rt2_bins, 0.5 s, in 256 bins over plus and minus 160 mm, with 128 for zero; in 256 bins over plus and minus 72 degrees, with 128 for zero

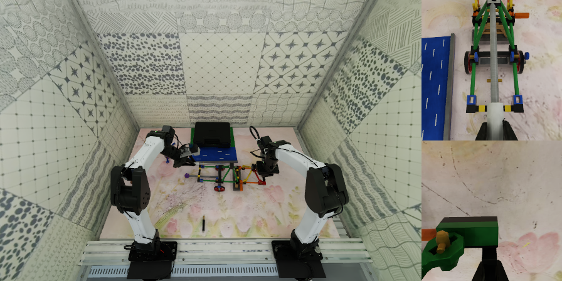R 325 -222 80, 2 0 -100, -5 -100 0, 10. L 345 144 173, -4 -72 -70, -100 5 0, 15. Camera -99 53 877, 64 0 -77, -1 -100 -1

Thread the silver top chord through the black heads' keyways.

0 128 128 128 128 128 128 255 128 122 128 128 128 128 255
